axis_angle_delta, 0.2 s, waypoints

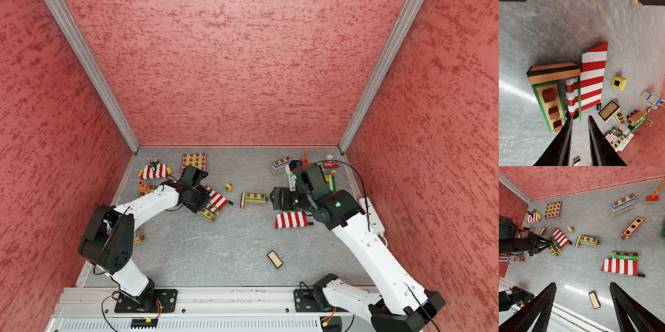R 257 -154 273, 57 35 -74, 19 -94 -29, 75. L 351 131 72, 34 -27 -90, 70 -56 43, 22. Camera -122 -36 893, 63 -1 -77, -1 -100 1

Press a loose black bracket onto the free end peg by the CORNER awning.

right position: -0.9 0.0 -3.3; rotation: 0.23 0.88 -0.42 10.8; gripper: 7.6
left position: -0.5 0.2 3.9; rotation: 0.29 -0.62 -0.73 7.6; gripper: 2.2
